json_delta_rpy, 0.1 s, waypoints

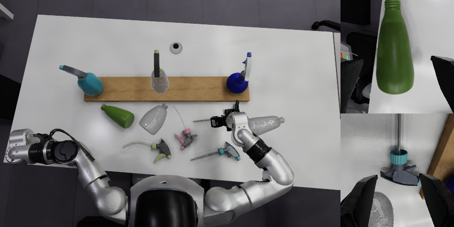R 279 -228 76, 21 -6 -98, 97 14 20, 45. L 144 430 98, -21 4 -98, 96 18 -20, 68. Camera 140 -20 859, 20 2 -98, 1 -100 -2

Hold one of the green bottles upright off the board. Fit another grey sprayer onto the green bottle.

{"right": {"position": {"x": -0.8, "y": 0.4, "z": -0.6}, "rotation": {"roll": 0.8, "pitch": 0.1, "yaw": -0.3}}, "left": {"position": {"x": -1.0, "y": -1.0, "z": 3.1}, "rotation": {"roll": 0.6, "pitch": 0.2, "yaw": -0.4}, "grip": 0.87}}
